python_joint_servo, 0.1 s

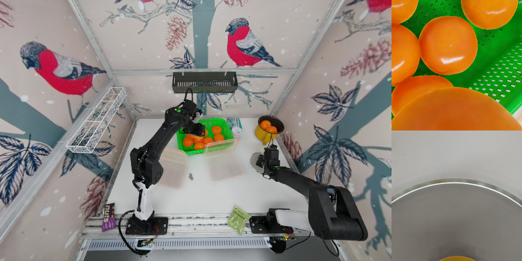R joints -2 79 29 1 19 19, 327 -373 45, 60 -34 -72, -48 -88 1, 44. L joints -26 121 124 -68 16 -5, 428 44 203, 23 -43 -87, -46 -84 29, 71. Camera -50 58 804, 64 0 -77, -1 -100 -1
right.servo_j([-0.041, 1.380, 0.512, 0.020, 0.328, 0.331])
right.gripper.move(0.044)
left.servo_j([-0.451, 2.107, 2.166, -1.190, 0.281, -0.080])
left.gripper.move(0.071)

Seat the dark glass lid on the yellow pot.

right.servo_j([-0.044, 1.384, 0.502, 0.047, 0.318, 0.326])
right.gripper.move(0.043)
left.servo_j([-0.431, 2.127, 2.192, -1.210, 0.284, 0.330])
left.gripper.move(0.064)
